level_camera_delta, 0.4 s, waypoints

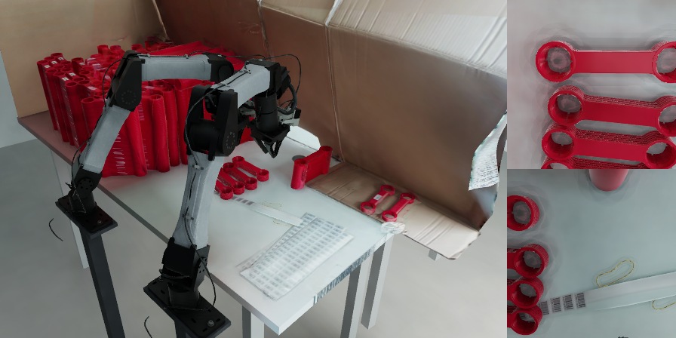R 46 622 1078, 10 98 15, 70 4 -72, 27. L -58 657 1204, 12 98 14, 70 2 -71, 22. Camera 783, 0 53 85, 100 0 0

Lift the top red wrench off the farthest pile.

R498497506501499500499 L503500502500500499499
